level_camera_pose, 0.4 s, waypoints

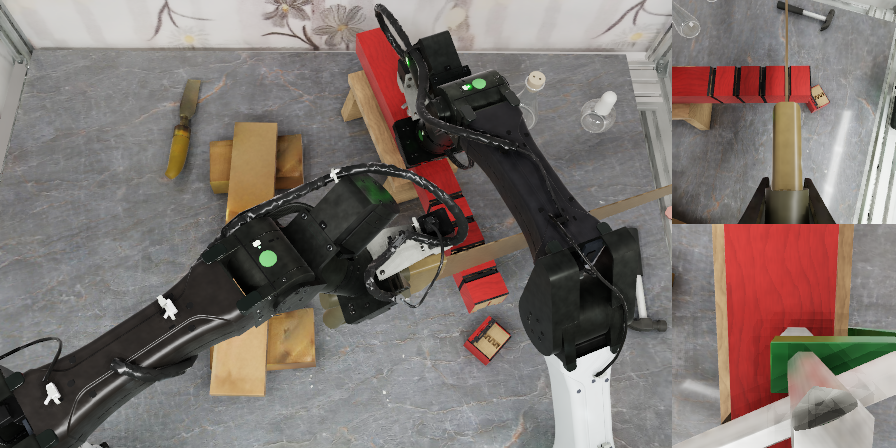R 121 834 487, -11 94 32, 95 0 32, 50. L 65 719 243, 57 80 18, 31 0 -95, 25. Camera 958, -1 92 40, 100 1 0
R530709372489594532595500532050 L516680311557580518531500405025

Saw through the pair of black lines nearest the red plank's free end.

R531710372490595531595500532009 L516679311556581519532500405015
